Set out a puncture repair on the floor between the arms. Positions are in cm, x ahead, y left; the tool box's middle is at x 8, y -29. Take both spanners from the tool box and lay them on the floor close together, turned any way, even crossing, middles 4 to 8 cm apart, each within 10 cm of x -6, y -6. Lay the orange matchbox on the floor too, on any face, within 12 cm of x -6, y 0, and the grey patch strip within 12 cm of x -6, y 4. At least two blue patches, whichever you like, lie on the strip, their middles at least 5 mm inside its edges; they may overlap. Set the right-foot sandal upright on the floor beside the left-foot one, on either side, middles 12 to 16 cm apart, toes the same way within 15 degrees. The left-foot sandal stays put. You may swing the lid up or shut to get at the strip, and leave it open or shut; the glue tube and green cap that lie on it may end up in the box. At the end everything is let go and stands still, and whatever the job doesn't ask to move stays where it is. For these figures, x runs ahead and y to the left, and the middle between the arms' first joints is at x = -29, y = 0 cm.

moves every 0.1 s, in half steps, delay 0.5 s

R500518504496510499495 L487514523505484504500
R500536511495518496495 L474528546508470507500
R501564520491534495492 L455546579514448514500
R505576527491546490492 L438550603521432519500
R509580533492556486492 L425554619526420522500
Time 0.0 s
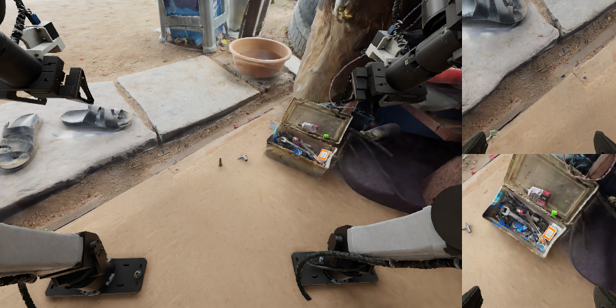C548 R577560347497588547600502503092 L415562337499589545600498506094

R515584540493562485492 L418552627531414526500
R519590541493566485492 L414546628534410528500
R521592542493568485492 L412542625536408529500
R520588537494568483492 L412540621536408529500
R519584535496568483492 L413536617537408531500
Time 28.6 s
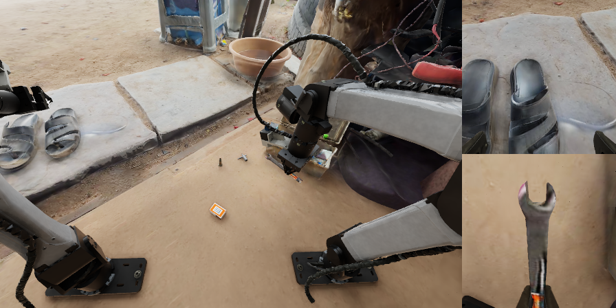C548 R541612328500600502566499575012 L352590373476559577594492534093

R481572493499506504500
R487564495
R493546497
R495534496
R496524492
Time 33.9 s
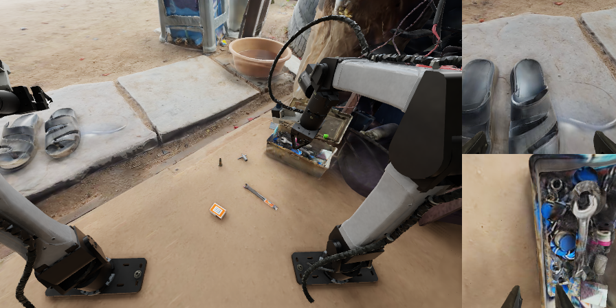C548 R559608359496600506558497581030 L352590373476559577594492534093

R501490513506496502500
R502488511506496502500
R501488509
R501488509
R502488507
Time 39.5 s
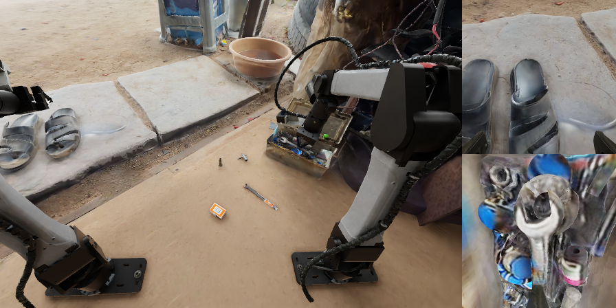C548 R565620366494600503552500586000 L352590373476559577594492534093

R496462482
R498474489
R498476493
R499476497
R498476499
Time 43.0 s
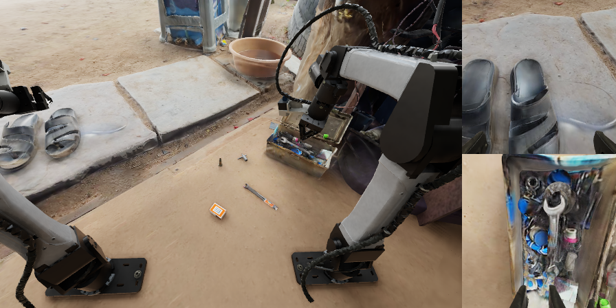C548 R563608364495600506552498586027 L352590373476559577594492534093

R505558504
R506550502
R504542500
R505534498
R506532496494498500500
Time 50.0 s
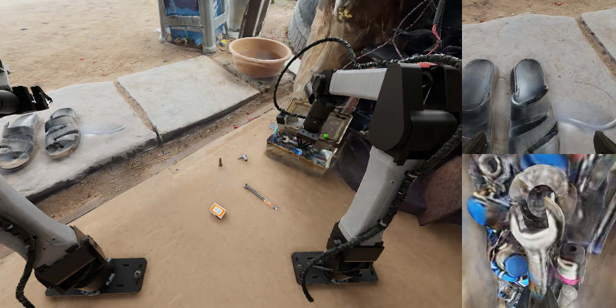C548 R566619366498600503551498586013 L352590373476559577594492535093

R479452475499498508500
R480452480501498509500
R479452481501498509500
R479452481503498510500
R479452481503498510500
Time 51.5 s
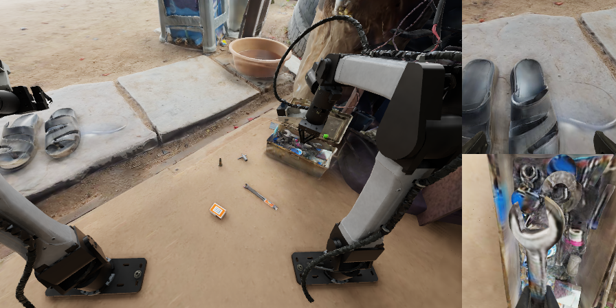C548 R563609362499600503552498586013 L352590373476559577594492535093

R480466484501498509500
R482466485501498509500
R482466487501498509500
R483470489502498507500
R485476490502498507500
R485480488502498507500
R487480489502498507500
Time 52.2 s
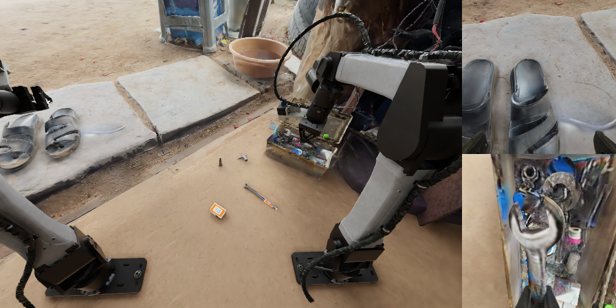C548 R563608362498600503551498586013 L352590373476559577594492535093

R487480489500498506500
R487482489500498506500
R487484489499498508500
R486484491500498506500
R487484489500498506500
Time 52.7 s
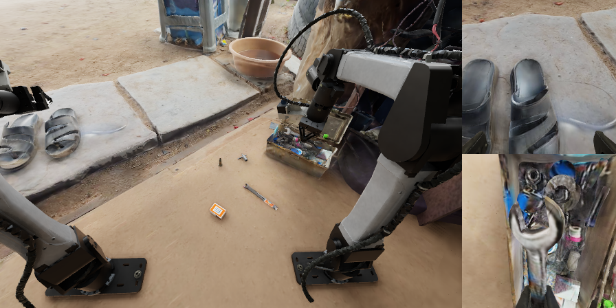C548 R562606362498600504551497586013 L352590373476559577594492535093

R489484489500498506500
R489484489500498506500
R489484489500498506500
R489484489500498506500
R489484489500498506500
R488484491500498506500
R491488495
R494492498
R496496500
R497496501
R497496501
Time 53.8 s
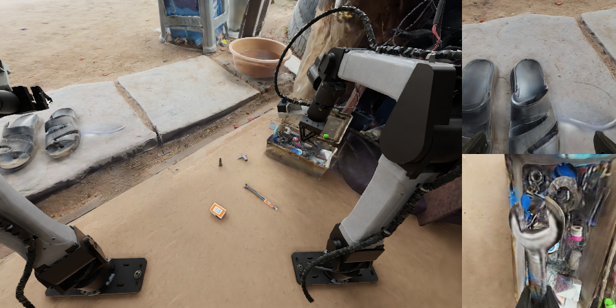C548 R561605361496600504551499586013 L352590373476559577594492535093

R497496501
R480502484500500500500
R462508464498502499500
R437520436496506499500
R423532415493512495500
R419540410493516495500
R421540415494520493500
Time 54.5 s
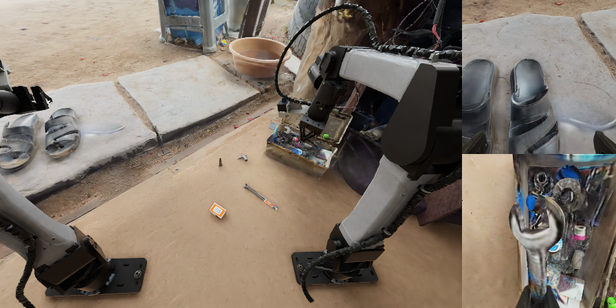C548 R561604360495600504551499586013 L352590373476559577594492535093

R424540418496522492500
R425540421496524492500
R424542418496526492500
R424542418496526492500
R428546424498528493500
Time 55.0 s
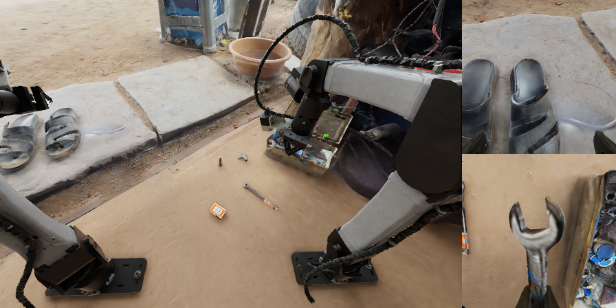C548 R544608342495600499550503586013 L352590373476559577594492535093

R431548427498528493500
R446556444500524496500
R456566458501520496500
R471576474500516496500
R478580483500514496500
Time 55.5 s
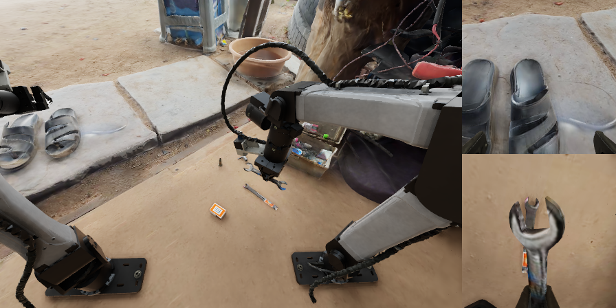C548 R524615322499600494556505583013 L352590373476559577594492535093

R487572495501510498500
R492564499503508499500
R494546504
R497532503
R501524503
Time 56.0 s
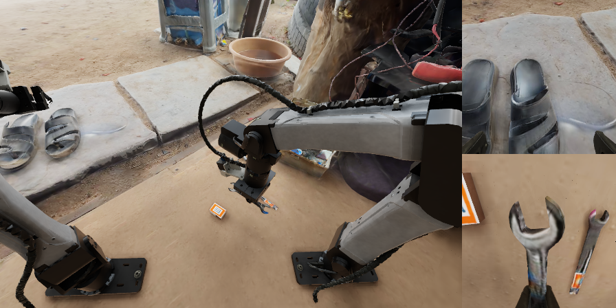C548 R517625313501600494562505578013 L352590373476559577594492535093

R504522500
R507522498
R510522497
R510522497498500495500
R510522495498500495500
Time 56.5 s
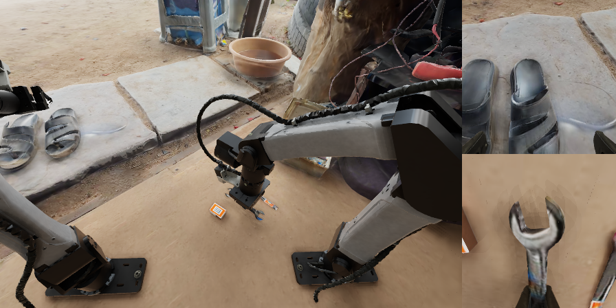C548 R515630313499600495564505577013 L352590373476559577594492535093

R510522495498500495500
R510520495498500493500
R510520497498500493500
R510520497498500495500
R510520497498500495500
R514526497498500495500
R517534496498500493500
R517534494498500493500
R512528496498500495500
R508516501500500496514
R506506500
R504498500498500495513
R504492501498500495505
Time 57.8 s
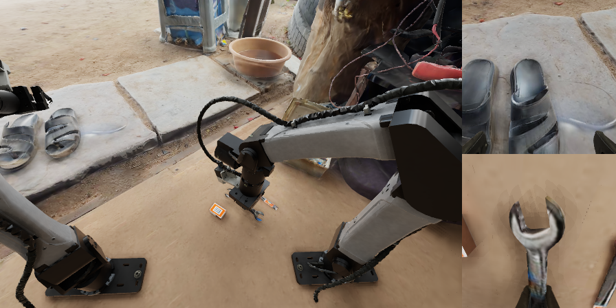C548 R516631313499600495564505577013 L352590373476559577594492535093

R503468503
R504448501
R514434509501508496500
R525428518501516496500
R553446541502540494500
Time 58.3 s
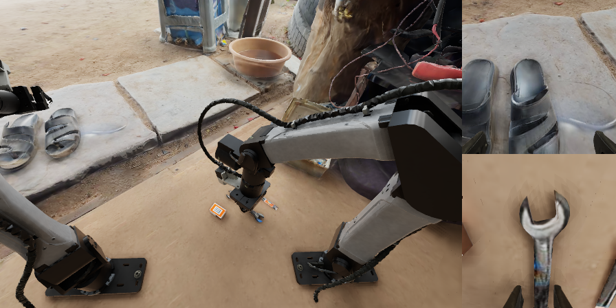C548 R516630313499600495564505577030 L352590373476559577594492535093

R578466566503562493500
R591480581505576493507
R589482587507580494507
R583480591510580495507
R582478595512580496500
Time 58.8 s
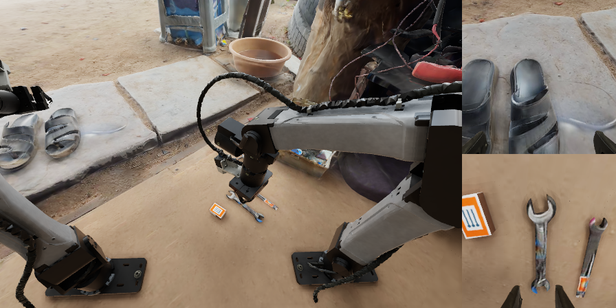C548 R516618316496600497568505573030 L352590373476559577594492535093

R584478596513580494505
R586482596511582493500
R586488596507584492505
R588494595505584493500
R585500587505584493505
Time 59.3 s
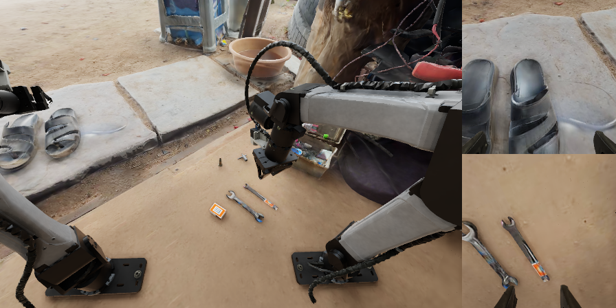C548 R534612335494600503597505524041 L352590373476559577594492535093

R580502582507586494500
R570522569505566493500
R563540564503548493500
R549560546499528491500
R536568541501514492500
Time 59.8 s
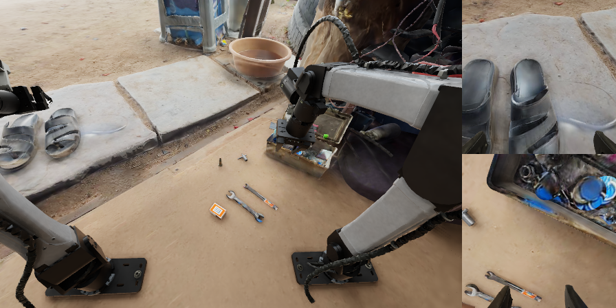C548 R548607352496599511597506476047 L352590373476559577594492535093

R525552531503508493500
R521540519503504493500
R519530511501504492500
R519528507499504491500
R518528504497504490500
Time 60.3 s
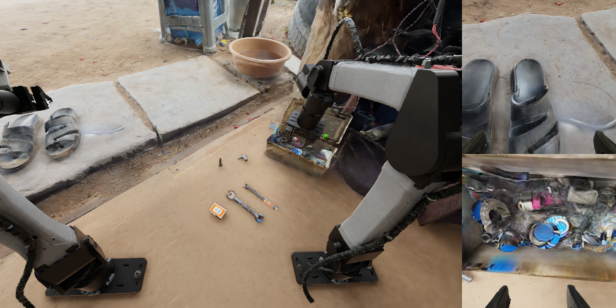C548 R557611361499599512586506449049 L352590373476559577594492535093

R518528503496504492500
R518528503496504492500
R518528503497504490500
R518528503497504490500
R518528503496504492500
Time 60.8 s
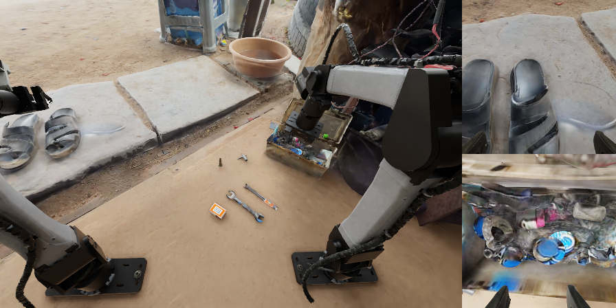C548 R557613363499599514586508449049 L352590373476559577594492535093

R519528501496504492500
R519528501496504492500
R519528501496504492500
R522538504496502492500
R525548507496502492500
R525550507496502492500
R519546507496502492500
R515540506498500493500
R513538505498500493500
R514534503498500493500
R514528503498500493500
R514522503498500493500
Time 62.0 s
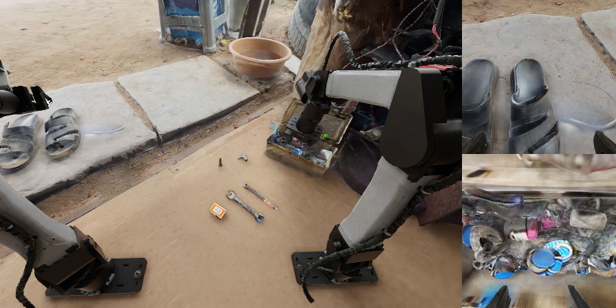C548 R559618364500599513585507447049 L352590373476559577594492535093

R514520503498500493500
R513520500498500493500
R513520500496500492500
R513520499496500492500
R513520499496500492500
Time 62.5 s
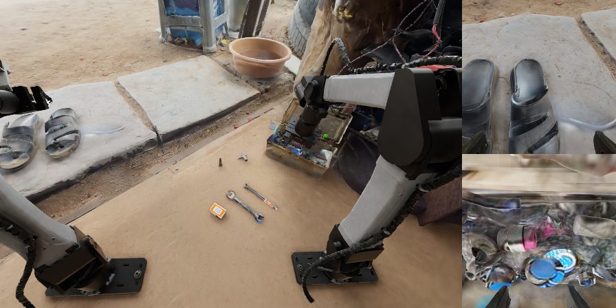C548 R559620364500599514585507447049 L352590373476559577594492535093

R513520499496500492500
R513520499496500492500
R513520499496500492500
R513520499496500492500
R513520499496500492500
R511516500498500495500
R506510500
R504504501
hold
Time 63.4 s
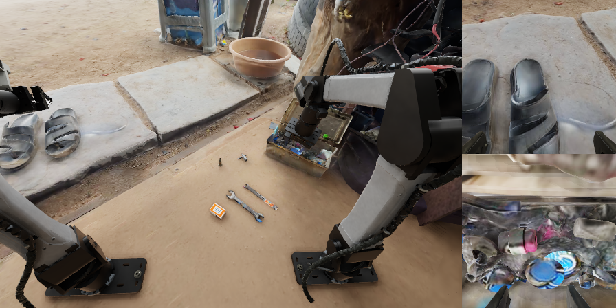C548 R559620365501599514585507447049 L352590373476559577594492535093

hold
hold
hold
R503504499
R503508499
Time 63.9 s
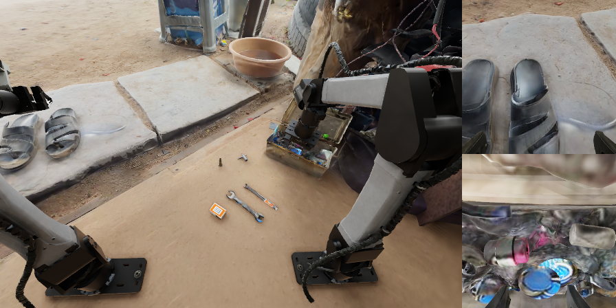C548 R560622364503599513585504447049 L352590373476559577594492535093

R502510501
R499512502
R499508502
R499506502
hold
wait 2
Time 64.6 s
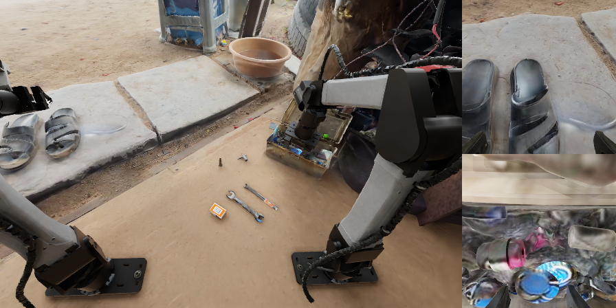C548 R561624364503599513585504447049 L352590373476559577594492535093

hold
R500502500
R500504500
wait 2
R500502500498500499495
R500502500498500499495
R498502499500500500495
R498502499500500500495
R498502499498500499495
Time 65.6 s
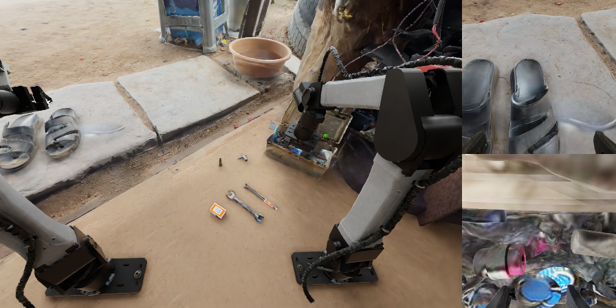C548 R561625364503599513585504447049 L352590373476559577594492535093

R499502497498500499495
R501502498498500499495
R501504496498500499495
R501504496498500499495
R501504496498500499495
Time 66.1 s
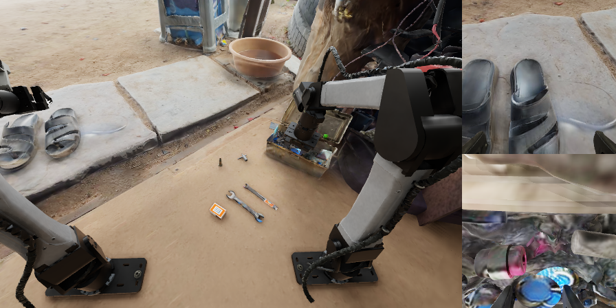C548 R560625365503599513585505447040 L352590373476559577594492535093

R501504496498500499495
R501504496498500499509
R501492496
R502480501
R502480501
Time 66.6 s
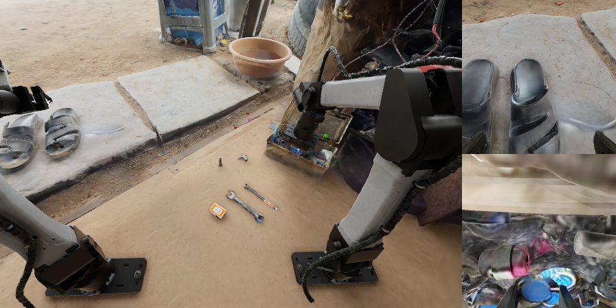C548 R560624365503599514585505447036 L352590373476559577594492535093

R501480503
R500482504
R500482506
R499482508
R499482508
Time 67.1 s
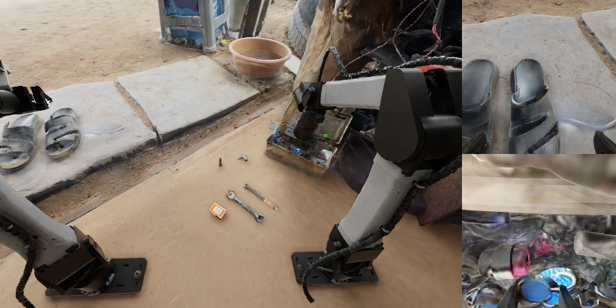C548 R560624365503599513585504448036 L352590373476559577594492535093

R500470513
R500460513
R498450516
R500448513
R499434508
R500424504
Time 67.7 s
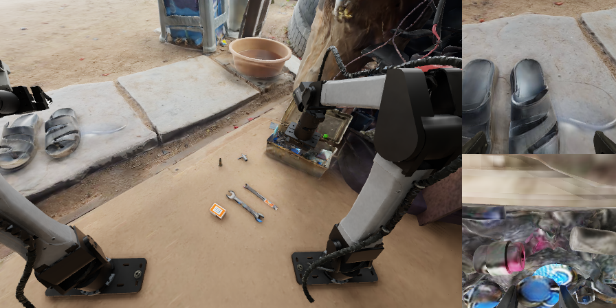C548 R560624364503599512585504447036 L352590373476559577594492535093

R501416503
R501414498
R500446487
R501478479
R501488479
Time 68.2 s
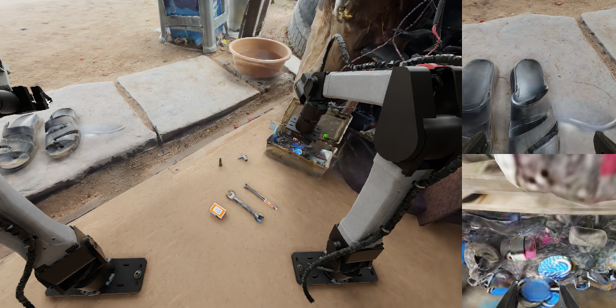C548 R560617366503599513585504448036 L352590373476559577594492535093

R501486485
R500476496
R499474497506500500500
R499474497506500500500
R499474497506500500500
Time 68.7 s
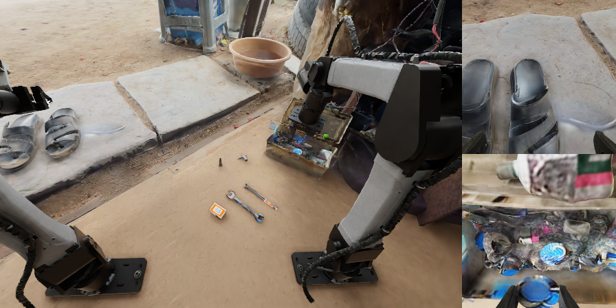C548 R561612365503599510585503447036 L352590373476559577594492535093

R499474497506500500500
R498474499506500502500
R498478499
R498482499
R498482499
R498482499
R498482499
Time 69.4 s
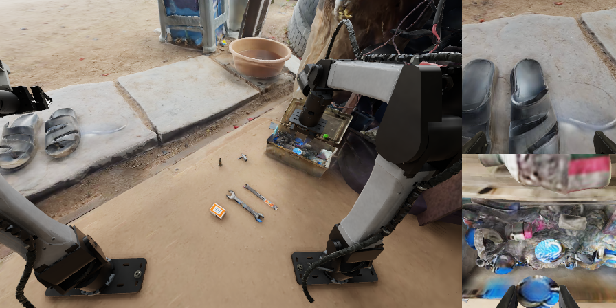C548 R561611365504599511585503447036 L352590373476559577594492535093

R497482501
R497482501
R497482501
R497482501
R497482501
R497484501
R497486501
R497490501
R497494503
R497496503
R497496503
R497496503
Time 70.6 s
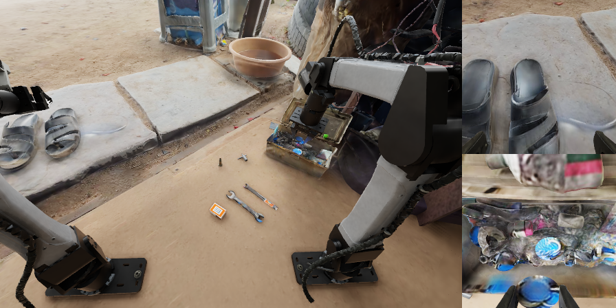C548 R561610365504599513585504447036 L352590373476559577594492535093

R497494503
R497494503
R497496503
R497496503
R497494503
R497496503
R483490483502482501500
R470486461503462503500
R455494444501446503500
R441506441499434504500
R437522453495430502500
R439532462495428502500
R441536469496428500500
R438536470497426501500
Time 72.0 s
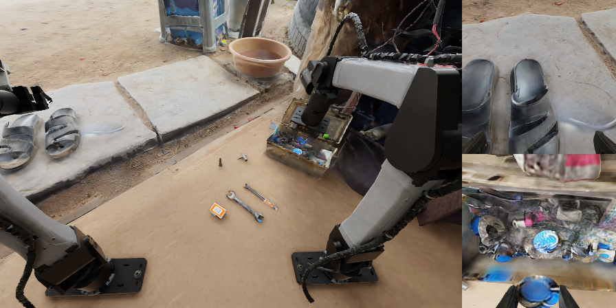C548 R558607358502599514592504462036 L352590373476559577594492535093

R438536472499426502500
R440536473499426504500
R443534476497426503500
R446534480497426503500
R446546478497440503500
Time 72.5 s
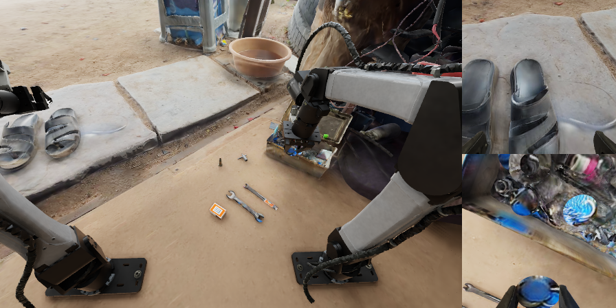C548 R548613350499600509600500505036 L352590373476559577594492535093

R447564471495456502500
R457578473495474502500
R464584482496486505500
R474576495498494506500
R478564500500496506500
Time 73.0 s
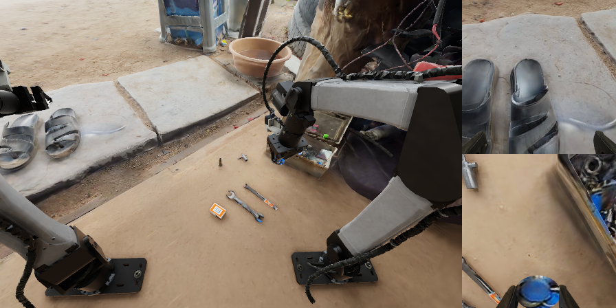C548 R540617346497600508590500543036 L352590373476559577594492535093

R480544503500498506500
R482530502498498506500
R484520498496498505500
R487520495494498504500
R488518493494498504500
